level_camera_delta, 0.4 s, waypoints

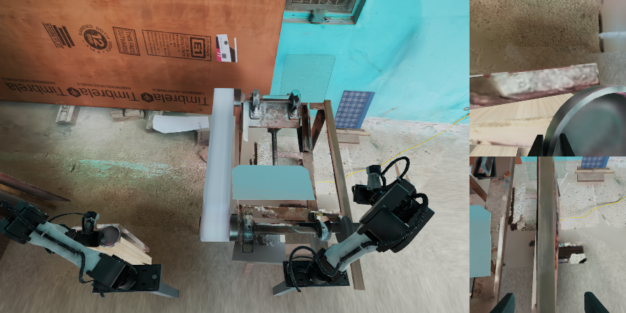R 512 930 415, 3 75 66, 100 1 -6, 56. L -595 1212 301, 15 91 40, 99 -14 -6, 13. Camera 1804, 1 86 51, 100 -2 0

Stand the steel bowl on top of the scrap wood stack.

R500500500500500500501 L512506493498500493487
